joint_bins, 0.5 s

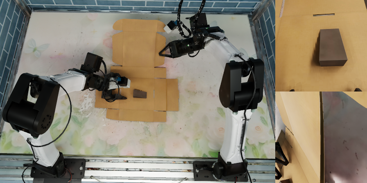R joints 10 134 106 -44 -52 -12, 473 -91 72, 5 81 -59, 52 -52 -68, 2. L joints -18 113 57 -12 49 67, 317 68 16, -1 -79 -62, -100 4 -3, 62. Camera 0 9 839, 36 0 -93, 2 -100 0

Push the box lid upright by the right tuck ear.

129 80 57 209 127 112 0 128 128 128 128 129 128 171
